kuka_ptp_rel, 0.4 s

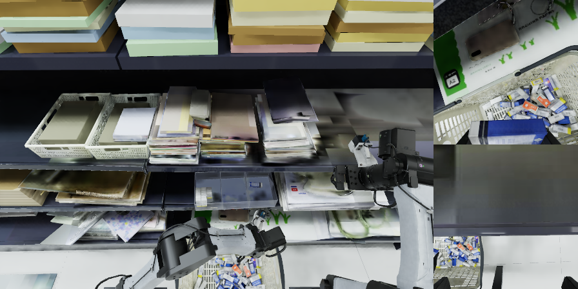R joints -14 76 97 -84 -6 -12, 272 -360 298, 46 0 -89, -2 -100 0, 95. L joints -71 129 84 -35 -29 -41, 221 -80 -32, 50 1 -86, -39 -89 -24, 56. Camera -83 35 882, 65 0 -76, 0 -100 0

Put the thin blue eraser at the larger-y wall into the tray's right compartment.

L: PTP_REL {A1 -3.45, A2 1.32, A3 17.35, A4 -9.07, A5 -11.72, A6 -17.86}
L: GRIP(44.7)
